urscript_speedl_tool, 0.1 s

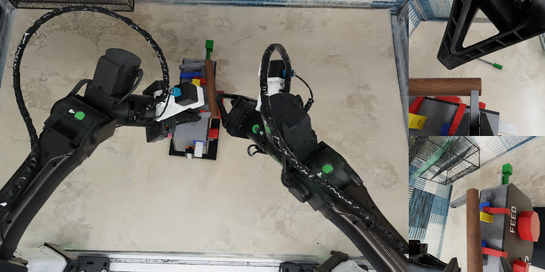R 53 696 290, -52 49 70, 74 67 8, 39. L -17 716 270, 84 53 13, 11 6 -99, 8. Camera 1002, 1 95 30, 100 -1 0

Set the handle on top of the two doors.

speedl(in_tool([0.000, 0.000, 0.000, 0.00, 0.00, 0.00]), a=5) # right
rq_move(148) # right
speedl(in_tool([0.000, 0.000, 0.000, 0.00, 0.03, -0.01]), a=5) # left
rq_move(255) # left
